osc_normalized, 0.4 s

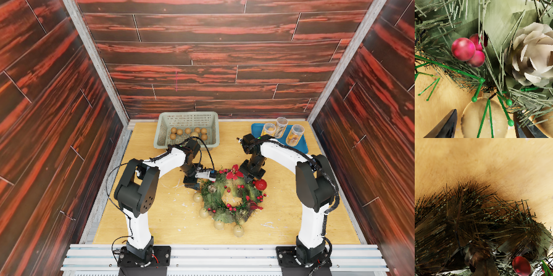R 296 -123 67, -18 17 -97, -61 -79 -2, 0. L 300 103 48, -6 -33 -94, -99 17 1, 66. Camera -126 55 892, 64 1 -77, 0 -100 -1

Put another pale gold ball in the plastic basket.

[0.003, -0.001, 0.000, 0.003, 0.000, -0.001, 0.99, -0.001, -0.002, 0.001, -0.003, 0.003, -0.008, -0.11]
